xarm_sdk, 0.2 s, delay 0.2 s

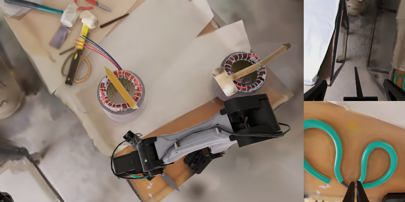R 97 -64 31, -2 -3 -100, 0 -100 3, 5. L 272 274 293, 44 -3 -90, 0 -100 3, 92. Camera 63 -15 940, 19 -20 -96, -73 -68 0
right.set_servo_cartesian([96.8, -64.0, 31.4, 178.4, 1.1, 0.0])
right.set_gripper_position(45)
left.set_servo_cartesian([272.5, 274.2, 293.2, 178.2, -25.8, 0.7])
left.set_gripper_position(850)

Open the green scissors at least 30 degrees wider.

right.set_servo_cartesian([101.8, -56.5, 18.6, 179.7, 0.3, 0.2])
right.set_gripper_position(37)
left.set_servo_cartesian([272.4, 274.1, 293.3, 178.2, -25.9, 0.8])
